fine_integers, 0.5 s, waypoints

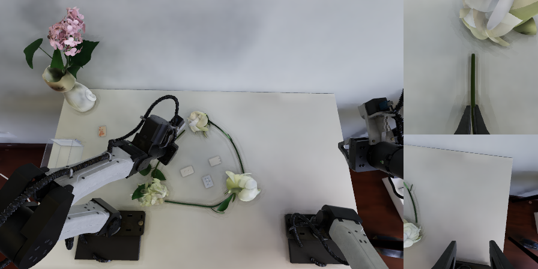R 184 -311 239, 51 7 -86, 13 -99 0, 39. L 250 149 17, 42 -29 -86, -60 -80 -2, 4. Camera -1 48 786, 35 0 -94, 2 -100 1
18448,-31141,23909,-29852,-2006,-8315,3923,25016,14938,1712,27436,-9289,7609,400

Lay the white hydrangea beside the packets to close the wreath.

18474,-31139,23949,-29810,-1989,-8421,4016,25722,14030,2237,27084,-8946,8091,0
